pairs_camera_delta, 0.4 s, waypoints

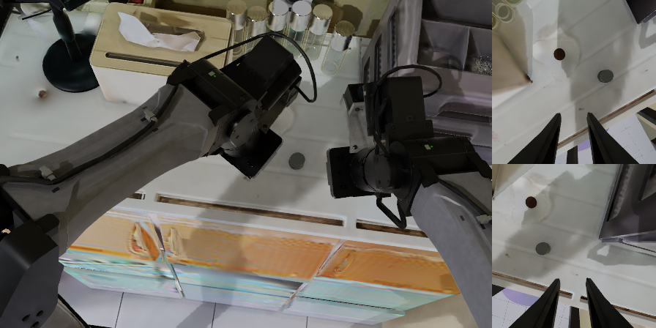R 151 10 706, -11 3 99, 99 -10 11, 39. L 3 -22 709, 15 16 98, 76 61 -22, 40. Camera 706, 6 -40 -92

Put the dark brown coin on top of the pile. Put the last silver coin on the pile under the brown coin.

R: position x=-104 y=-107 z=+38 rotation rx=+3.4 ry=-8.8 rz=-19.0 grip=+1 | L: position x=-170 y=+9 z=-27 rotation rx=+1.6 ry=-5.0 rz=-15.2 grip=+1
